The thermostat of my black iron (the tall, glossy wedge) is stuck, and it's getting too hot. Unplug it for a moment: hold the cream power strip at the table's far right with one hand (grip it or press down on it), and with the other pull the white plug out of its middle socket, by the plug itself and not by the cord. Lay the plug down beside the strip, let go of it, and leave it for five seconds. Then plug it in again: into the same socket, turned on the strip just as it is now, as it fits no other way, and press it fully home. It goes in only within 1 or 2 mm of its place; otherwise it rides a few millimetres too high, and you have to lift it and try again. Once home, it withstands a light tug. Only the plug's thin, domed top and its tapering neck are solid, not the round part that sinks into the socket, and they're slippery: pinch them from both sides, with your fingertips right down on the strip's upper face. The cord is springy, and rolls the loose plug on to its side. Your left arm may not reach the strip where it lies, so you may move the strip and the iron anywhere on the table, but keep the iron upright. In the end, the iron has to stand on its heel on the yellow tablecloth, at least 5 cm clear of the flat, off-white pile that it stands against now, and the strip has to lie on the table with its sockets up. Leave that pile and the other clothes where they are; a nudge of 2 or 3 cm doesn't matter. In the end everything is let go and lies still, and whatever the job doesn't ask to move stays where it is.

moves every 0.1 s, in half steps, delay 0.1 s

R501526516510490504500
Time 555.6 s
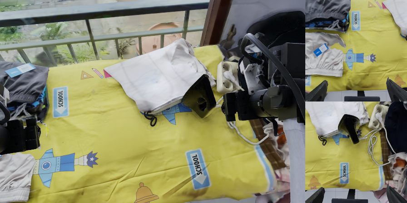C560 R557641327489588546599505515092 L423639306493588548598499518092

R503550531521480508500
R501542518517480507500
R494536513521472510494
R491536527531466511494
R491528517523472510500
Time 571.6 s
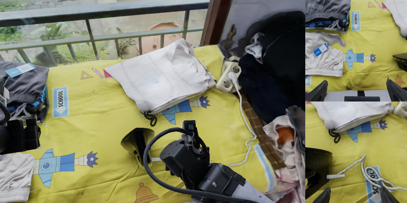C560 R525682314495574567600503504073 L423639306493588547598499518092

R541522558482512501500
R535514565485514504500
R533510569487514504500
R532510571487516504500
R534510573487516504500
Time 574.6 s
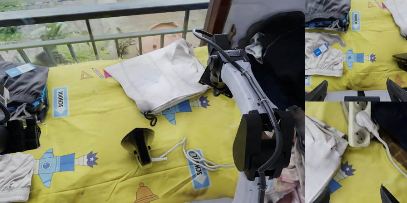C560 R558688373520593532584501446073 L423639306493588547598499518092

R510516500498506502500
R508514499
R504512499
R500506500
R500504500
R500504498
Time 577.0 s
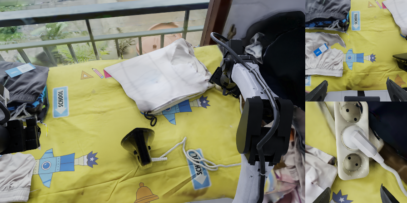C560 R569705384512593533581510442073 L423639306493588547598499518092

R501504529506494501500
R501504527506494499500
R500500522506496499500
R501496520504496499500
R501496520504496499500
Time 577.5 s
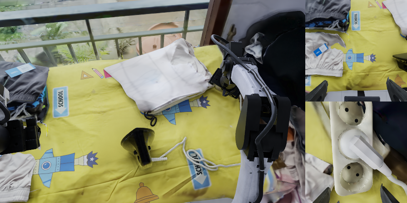C560 R569708386512593534581511443073 L423639306493588547598499518092

R502500523506496499500
R502498525506496499500
R504496525506496499500
R504494523506496499460
R502490523506496499460
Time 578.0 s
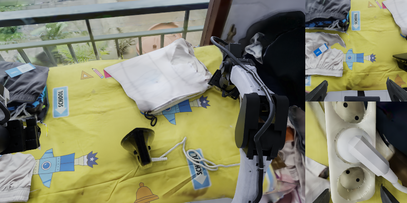C560 R569711386511594533581511443067 L423639306493588547598499518092

R505488519507498497460
R505488519507498497460
R505488519507498497460
R505488519507498497490
R503488519507498497490
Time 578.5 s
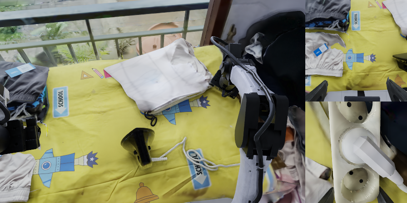C560 R569711387511593534582511443062 L423639306493588547598499518092

R504488515
R502488511
R503488507
R501488504
R501488504
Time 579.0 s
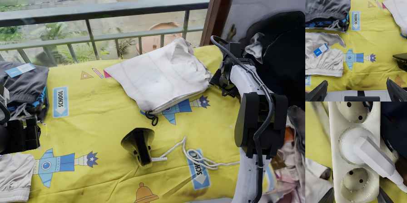C560 R570711389511593535582512444062 L423639306493588547598499518092

R501490504
R501490504
R501490504
R502490502
R502490502
R502492502
R502492502
R500492502
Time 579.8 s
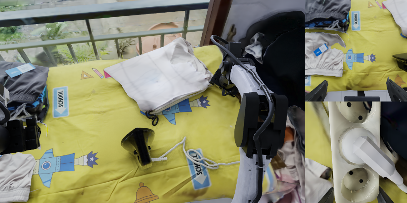C560 R570711389511593536582512444062 L423639306493588547598499518092

R500494500
R500494500
R500494500
R500494500
R500494500
R500494500
R500494500
R500494500
R500494500
R500494500
R498480486 L531502497504510499500
R497466471 L560506496509520497500
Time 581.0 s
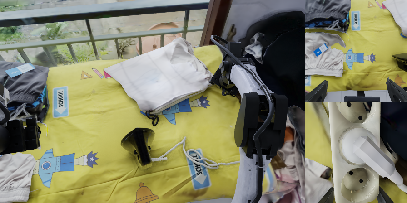C560 R570711389511593536582512444062 L424639306493588548599499517092

R495454457 L583508492513528496500
R488462441498496502490 L591506489515530495500
R480482430494492501490 L595508488514530492500
R473502422490488500490 L593510490512528490500
R461516418489482502490 L593512490512528490500
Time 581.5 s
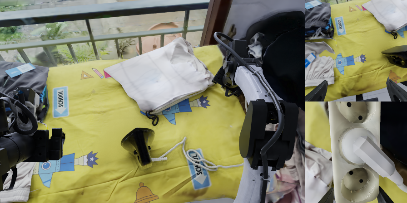C560 R569700381512591540583513445062 L442640305505583556600498494092

R454520415491478503490 L591512489512528492500
R444522411491474503490 L591512487510526492500
R436522410491470505490 L589512489510526492500
R434524409491470505490 L585514488509524493500
R436526410491470505490 L581516488511524494500
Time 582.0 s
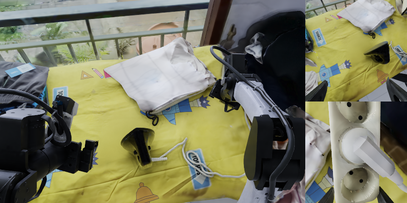C560 R563700367509591541589512455062 L462642304523576561595495471092

R437528408491470505490 L579516487511522496500
R439528406489470504490 L579516487511522496500
R439528406489470504490 L577516489509522497500
R442532415489472504490 L575516489509522497500
R444538423489476504490 L577516491511524498500
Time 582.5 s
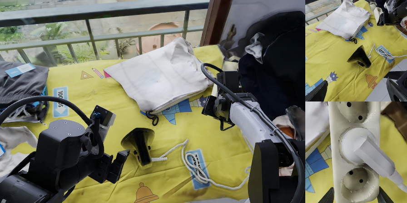C560 R555699353503591542594511468062 L479643303537570561588495452092

R450542426489478504490 L577518491511524498500
R462540441489484504490 L548516492506514499500
R468542452489488504490 L542518493504512501500
R468546460489492504490 L541516497504512501500
R469550458487492504490 L545516496504514501500
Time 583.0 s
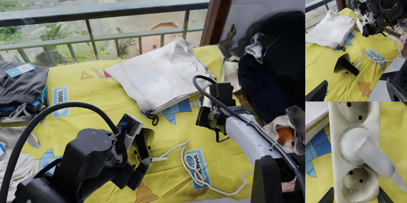C560 R549702346499590543597512477062 L493644301550563559578497438092

R473548459487494504490 L539518497504512501500
R476544461487498504490 L533516496504510503500
R480542462487498504490 L525516496504508503500
R482542462487500504490 L521516498502506502500
R486540463487500502490 L513514498
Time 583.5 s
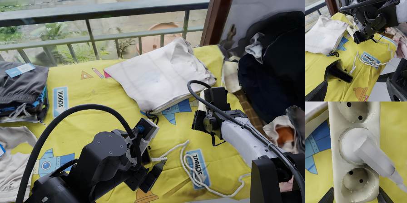C560 R546704345498590543597512479062 L500645300555561557574497432092

R486542465487500502490 L508514499
R488546465487498502490 L504512501
R490550466487498502490 L502510500
R490552464486498502490 L502510500
R490550462484500501490 L502510500
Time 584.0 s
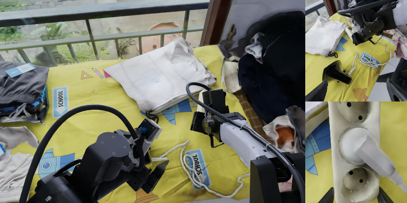C560 R546706345498590544597513479062 L501645300555561557573497432092

R490546462484498501490 L502510500
R490546464484498501490 L500506500
R490546464484498501490
R492546464484498501490
R493540470486500502490
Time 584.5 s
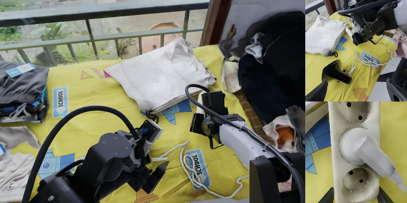C560 R545708342498591542597512479062 L501647300554562557573498432092

R496528479489500502490
R494514489494500501490
R495506495
R496502497
hold
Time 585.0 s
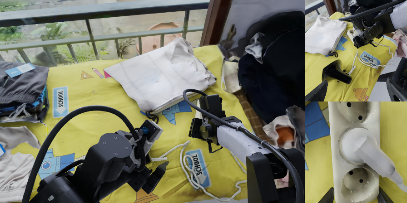C560 R544711340498592539597512478062 L501647300554562557573498432092

hold
L526514500502504498500
L555528501505506495500
L565542501505506497500
R500502500500500500514 L559552508502496498500
R500502500500500500513 L554554517503488496500
R500502498500500500511 L549554525501482496500
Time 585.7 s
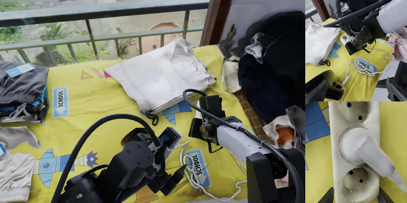C560 R544711340498592538597511478073 L516653301560555558569500428092

R501476492 L542560530501478496500
R503452484 L541560535503474494500
R500428490506500501500 L536562537503472496500
R498414510513496504500 L536566537503472496500
R499422520513492504500 L536564539503472496500
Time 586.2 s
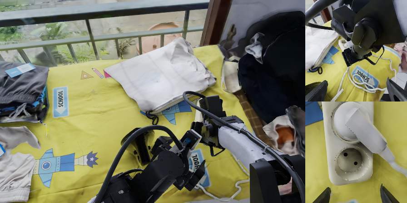C560 R545707335499595532597509478073 L528665308556550566577500436092

R501436516510490504500 L534564538503472496500
R507446519506480503494 L534564538503472496500
R511448528504472503494 L536562539503472494500
R515452533503468505500 L536558539505472495500
R516464537499462504494 L535552545507470493500
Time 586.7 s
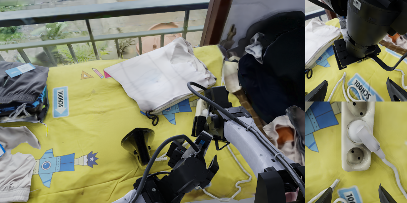C560 R545699335495595530598510485068 L537679313548547574584501445092

R517480533495458503494 L536542553510470490500
R515484533495460503500 L532526552511472486500
R515482533497458504495 L521530556513468486495
R514480535497458504495 L514534561515466484495
R515482533497460504500 L508536560515468486500
